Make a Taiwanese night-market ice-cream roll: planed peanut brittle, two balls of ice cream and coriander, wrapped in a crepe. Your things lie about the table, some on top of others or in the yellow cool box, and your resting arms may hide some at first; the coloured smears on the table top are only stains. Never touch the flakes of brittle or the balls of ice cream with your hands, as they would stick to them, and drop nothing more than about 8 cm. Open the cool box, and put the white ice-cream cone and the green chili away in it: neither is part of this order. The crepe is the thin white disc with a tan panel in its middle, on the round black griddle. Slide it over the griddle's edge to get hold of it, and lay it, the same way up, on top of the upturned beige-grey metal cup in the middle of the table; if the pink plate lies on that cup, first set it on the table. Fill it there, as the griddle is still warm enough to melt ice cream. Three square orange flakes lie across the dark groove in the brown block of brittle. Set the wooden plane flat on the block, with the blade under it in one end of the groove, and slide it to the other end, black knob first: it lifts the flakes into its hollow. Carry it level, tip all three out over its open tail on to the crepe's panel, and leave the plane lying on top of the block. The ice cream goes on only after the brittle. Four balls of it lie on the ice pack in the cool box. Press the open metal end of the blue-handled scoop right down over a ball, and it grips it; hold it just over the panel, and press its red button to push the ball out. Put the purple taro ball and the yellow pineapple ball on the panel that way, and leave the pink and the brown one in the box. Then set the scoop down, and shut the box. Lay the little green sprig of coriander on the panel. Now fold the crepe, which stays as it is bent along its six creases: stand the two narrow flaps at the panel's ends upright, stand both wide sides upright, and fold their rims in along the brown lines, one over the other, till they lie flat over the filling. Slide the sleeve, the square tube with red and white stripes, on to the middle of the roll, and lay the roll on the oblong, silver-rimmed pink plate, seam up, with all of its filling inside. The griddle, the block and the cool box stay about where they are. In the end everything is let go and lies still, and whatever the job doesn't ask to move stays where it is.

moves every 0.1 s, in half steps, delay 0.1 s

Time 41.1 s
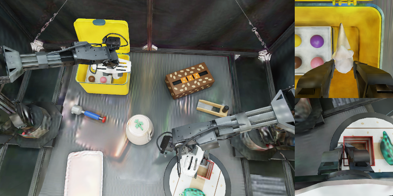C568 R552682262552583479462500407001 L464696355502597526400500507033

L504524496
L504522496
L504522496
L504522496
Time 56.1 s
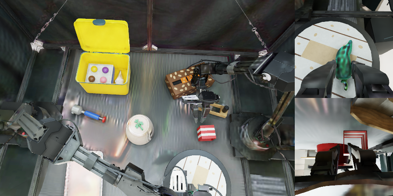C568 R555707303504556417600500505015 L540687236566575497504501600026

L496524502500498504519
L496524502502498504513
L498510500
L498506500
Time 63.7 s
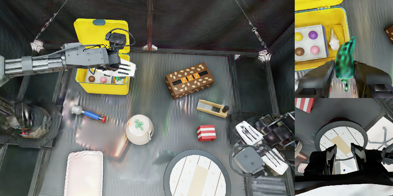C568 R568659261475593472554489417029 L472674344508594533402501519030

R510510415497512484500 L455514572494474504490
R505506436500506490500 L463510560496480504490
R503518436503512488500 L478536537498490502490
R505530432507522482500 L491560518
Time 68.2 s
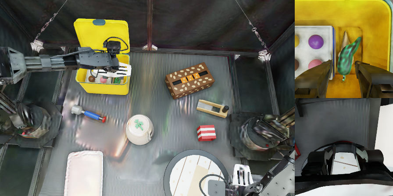C568 R572691240496600500489500401033 L464699355500595530400498506040

R502506504 L508402502
R502504504 L508406502502500494500
R488504505 L499420486500514498500
R476504505 L491432470498526500500
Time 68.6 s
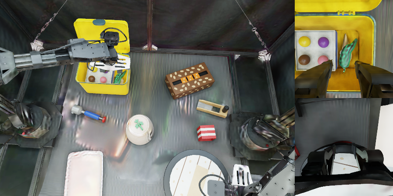C568 R572692240496600500489500401033 L463686355499595530400497507040

R464502508 L484448455498538502500
R456502510 L483460445498544502500
R455502512 L479476437498546506500
R454502510 L477486437496546506500
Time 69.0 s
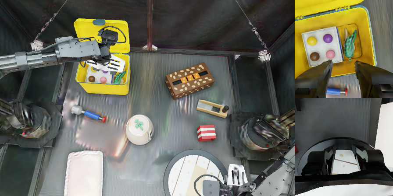C568 R568692240497600500490500400033 L460679349503596529404494528040

R454504510 L475492439496546508500
R452504510 L473494441496546508500
R452502510 L475500441496546510500
R453504512 L477504441496546510500
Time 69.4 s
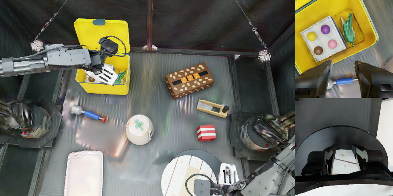C568 R561692241497600500490500400033 L455679340504597525416490553040

R467502512 L477510445495546512500
R479502511 L477514447495546512500
R486502509 L478518449495544514505
R490504508 L478522449493544514505
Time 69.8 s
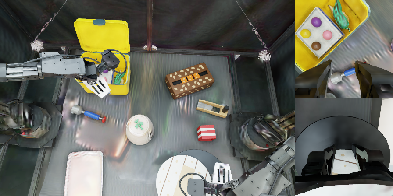C568 R557692241496600500490500401033 L450681332502598522434485574041

R490502508 L480526451493544516500
R490502508 L480528453493542516500
R490504508 L482532457493542518500
R490504508 L482534459491542520500
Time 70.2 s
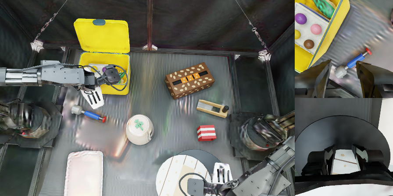C568 R557692241496600500490500401033 L446685325498598518457483589044

R490504508 L482540459491540522500
R490504508 L482544461489540525500
R490504508 L482544461489540525500
R490504508 L482544463489540525500
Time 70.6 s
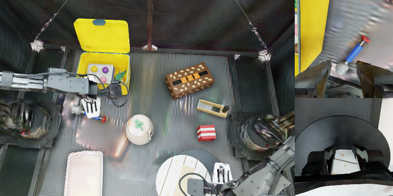C568 R557692241496600500490500401033 L443691319489598515482484597044

R490504508 L482542463489540525500
R490504508 L482542463487540527500
R490504508 L487530473491526516500
R490504508 L487528475493522516500
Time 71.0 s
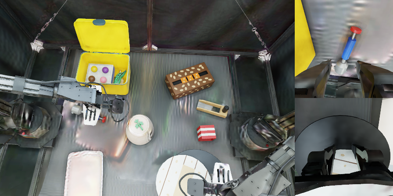C568 R557692241496600500490500401033 L441698315478597512507489599044

R490504508 L487526477493522514500
R490504508 L487526475491524516500
R490504508 L491518480494516510500
R490504508 L493516482494514510500
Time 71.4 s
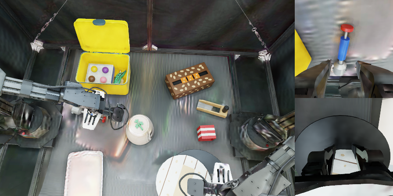C568 R557692241496600500490500401033 L439702312473595512520493598044

R490504508 L491516482494514510500
R490504508 L491516482494516510500
R490504508 L491516480494516510500
R490504508 L491516480494514510500
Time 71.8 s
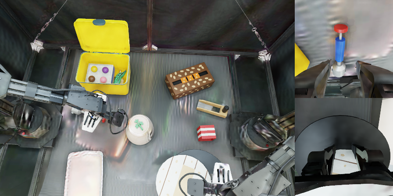C568 R557692241496600500490500401033 L438704310469594512527497596044

R490504508 L491514482494512508500
R490504508 L493510486496508506500
R490504508 L496506490496506504500
R490504508 L496504490
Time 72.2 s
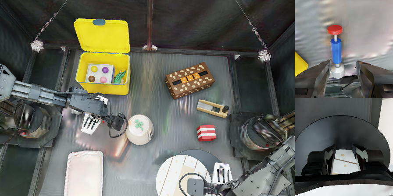C568 R557692241496600500490500401033 L438706309466593512532500595044

R490504508 L496502492
R490504508 L498502492
R490504508 L498502492
R490504508 L498502492
R490504508 L498502492
R490504508 L498502492
R490504508 L498502492
R490504508 L498502492
R490504508 L498502494
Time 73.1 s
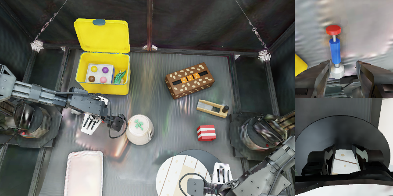C568 R557692241496600500490500401033 L438706309466593511533501594044

R490504508 L498502496
R490504508
R490504508
R490504508
R479478523500510500500 L511514515
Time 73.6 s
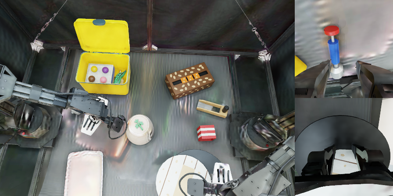C568 R557692241496600500490500401033 L437706308465593511534501594044

R470454536500516498500 L522526533
R470454534500514500500 L524524533
R460466538498518502500 L515524527502496496500
R448478547498522502500 L505528516
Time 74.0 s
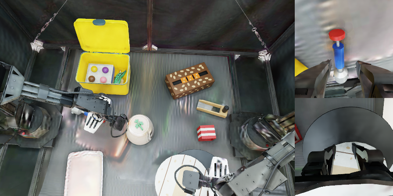C568 R554688246498600502483501401033 L439710311463592511535502594044

R437482559498528500500 L499534512
R433486563498530500495 L493530512
R435488563498530500495 L492524510
R435488561498528500500 L492520508
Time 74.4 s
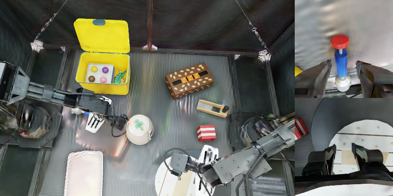C568 R544686255498600502468501405030 L439715313465593512535502594044

R435486561498528500500 L494514508
R435486561498528500500 L496508508
R435488561498528500500 L498502508
R435486563498528500495 L498500506
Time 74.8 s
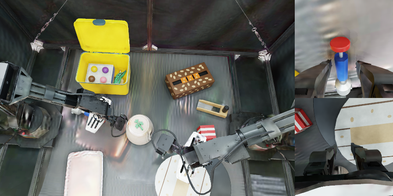C568 R533685265500600502452501412029 L438717313465593512536502593044

R435486563498530500495 L498500506
R437486563498530502500 L500500506
R437486565498530502500 L500500506
R437484563498530502500 L500500506
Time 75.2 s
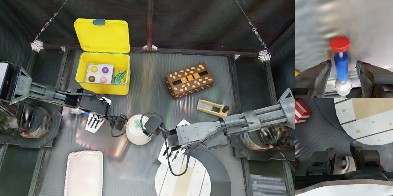C568 R523684275501600501439501421024 L438717313465593512536502593044

R441484561498528502500 L500500506
R458486544498520502500 L500500506
R464486538498516502500 L500500504502496500464
R467484532498516502500 L500500502500498500464
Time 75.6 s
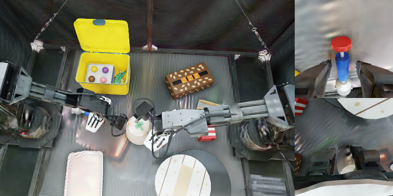C568 R514684284501600501429502430024 L438717313465593512535501594038

R468484534500516502500 L498500500500500500476
R473484531500514504500 L500500500500500500487
R477486527498512502500 L500500500500500500487
R481486525498510502500 L500498500500500500487
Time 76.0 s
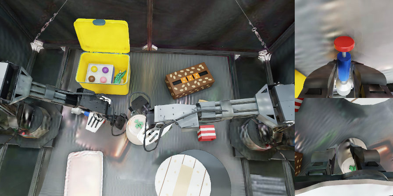C568 R510683288502600501424502435024 L438717314465593512534501594022

R483486523500510504500
R483484521500508504500
R485484519498508504500
R485484521498508504500
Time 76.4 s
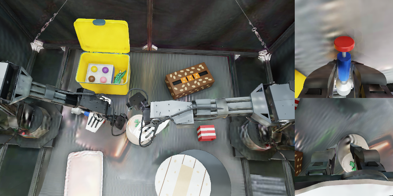C568 R507683290502600501421502438024 L438717314465593512534501594022

R489484519500506504500
R493486512
R496486508
R496486510
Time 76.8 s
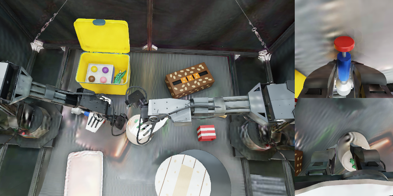C568 R506683291502600500420502440024 L438717314465593512534501594022

R496486510
R496486510
R496486510
R496486510
R498486508
R498488504
R500490502
R500488500
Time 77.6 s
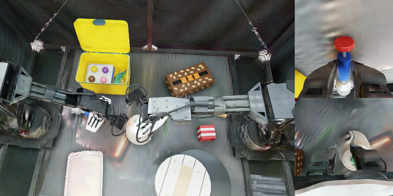C568 R506683292501600500420501441024 L438717314465593512534501594022

R500490500
R500490500
R500490500
R500490500
R500490500
R500490500
R500490500
R500490502
R500492500
R500492502
R500492502 L486474499
R500492502 L472448495
R500492500 L464428494
R500492500 L474448495
R500494502 L476446495500498494490
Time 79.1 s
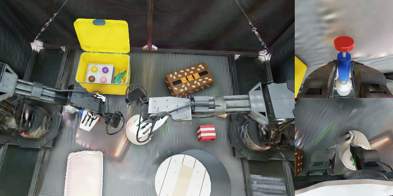C568 R506682292501600500420501441024 L433709313465593511533501594022

R500494502 L474436495498494492490
R500494500 L480450497498494494490
R500494500 L490472498495486486490
R500494500 L496486500493476478490
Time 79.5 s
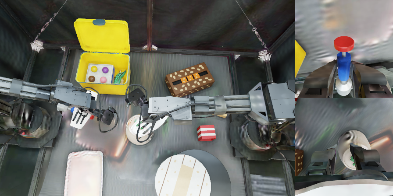C568 R506682292501600500419501441024 L429700312468594509530501595022

R500494500 L500488500495468470490
R500494500 L502488500494466468490
R500496500 L502490498496466468490
L502490500496466468490
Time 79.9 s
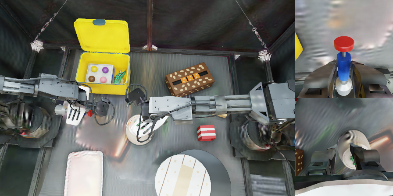C568 R506682292500600500419501441024 L428698312483599501512501599022

R470504501500502500500 L502492500499468470490
R440506503 L504492502501470472490
R446514503 L504494500501478480490
R458534502500502496500 L504494502503478478490
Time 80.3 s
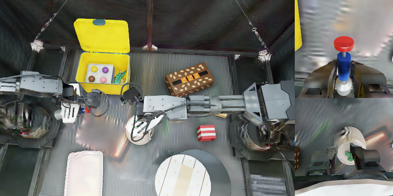C568 R500681292499600500419499441024 L428696312501600499493501600022

R464550502 L504492502505474474490
R476556501 L504490504507468472490
R488552501 L504488504507468472490
R496534502 L506490504509470472490
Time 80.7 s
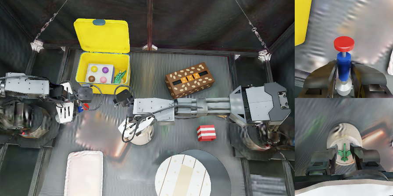C568 R494686293499600500419500442024 L428695312516599504475501597022

R502526502 L506488502511472469490
R504520502 L506488500513472471490
R504520500 L506488502515472473490
R506520500 L506488502519474473490
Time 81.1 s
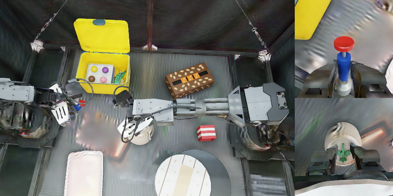C568 R493688293498600500419499442024 L427693313531594515454502589022

R504518500 L506488502521474475490
R504518500 L506488502523476477490
R504518500 L504488504523476479490
R504518500 L504486506525476481490
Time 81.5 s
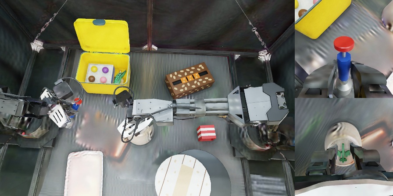C568 R493688293499600500419499442024 L427691313541586531436503577022

R504518500 L504486506527476481490
R504512500 L504486506531476482490
R504512500 L502486506533474484490
R504512500 L500486508533472486490
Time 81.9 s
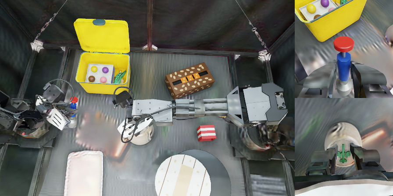C568 R493689293499600500419500442024 L427689314544575549423504563022

R504512500 L500484506533472486490
R504512500 L500484504533472486490
R504512500 L502482500533472486490
R504508500 L500486498533472488490
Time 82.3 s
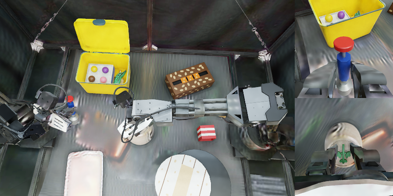C568 R494689293500600500419500442024 L425687316537562569411502546022

R502506500 L498490500536472490490
L498494498536472492490
L498498498534470492490
L500506496524482497490
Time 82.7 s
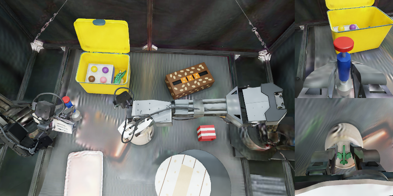C568 R494690293500600500419501442024 L423686317526545586404501528022

L500510496514492499490
L500514498506498500490
L500514498
L500516498
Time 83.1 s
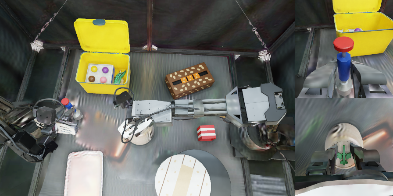C568 R494690293500600500419501442024 L423688316520539590402501522022

L500512500506502504490
L500508500506502504490
L500504500506502502490
L500502500506502502490
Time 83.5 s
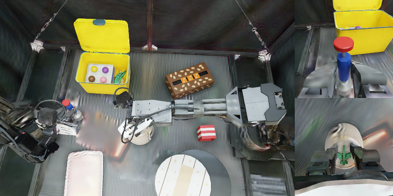C568 R494690293501600500419501442024 L423690316520539590402501521022

L500500500504502502490
L502500500504504504490
L502500500504504504490
R502500500500502500475 L500508502510502502490
